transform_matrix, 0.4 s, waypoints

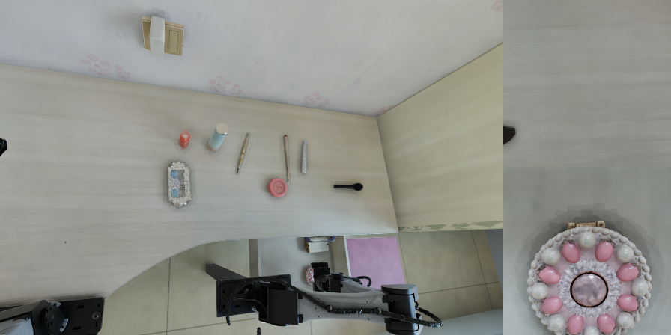R -27 -587 -269, -1 -26 -96, -100 2 0, 93. L 279 269 309, 47 -2 -88, -4 -100 1, 93. Camera 146 8 705, 27 -32 -91, -4 -95 32
right matrix: -0.019 -1.000 -0.008 -0.027 -0.964 0.021 -0.264 -0.587 0.264 0.003 -0.964 -0.269; gripper: 0.093
left matrix: 0.882 -0.037 0.470 0.279 -0.028 -0.999 -0.025 0.269 0.471 0.008 -0.882 0.309; gripper: 0.093

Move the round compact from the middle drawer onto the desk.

right matrix: -0.020 -1.000 -0.010 -0.027 -0.964 0.022 -0.264 -0.602 0.264 0.005 -0.965 -0.293
